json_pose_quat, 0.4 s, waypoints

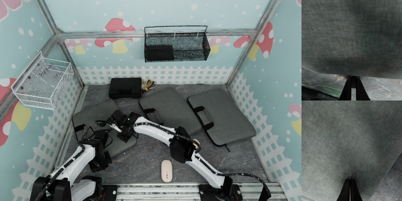R 286 188 44, 17 26 -95, 87 -49 2, 0. L 116 287 18, -9 0 -100, 48 -88 -4, 8. Camera -124 36 886, 63 0 -78, 0 -100 0
{"right": {"position": [0.286, 0.188, 0.044], "rotation": [0.070, -0.853, -0.498, -0.141], "gripper": 0.000}, "left": {"position": [0.116, 0.287, 0.018], "rotation": [0.012, -0.968, -0.247, 0.042], "gripper": 0.008}}

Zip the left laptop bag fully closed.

{"right": {"position": [0.286, 0.188, 0.074], "rotation": [0.078, -0.853, -0.494, -0.152]}, "left": {"position": [0.118, 0.285, 0.018], "rotation": [0.010, -0.968, -0.248, 0.039], "gripper": 0.024}}
